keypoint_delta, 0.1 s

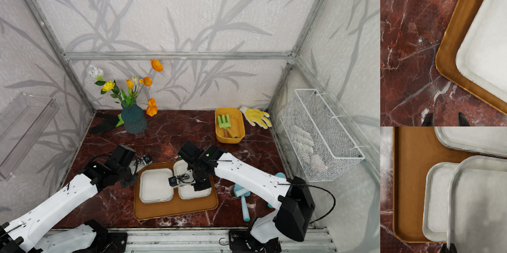R 23 719 313, -18 98 12, -26 -16 95, 3. L -242 722 365, 6 85 52, 51 42 -75, 22. Camera 864, 0 76 65, 100 0 0

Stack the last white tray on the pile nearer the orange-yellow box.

R514516479497498511501498503 L502495506505500501498496506
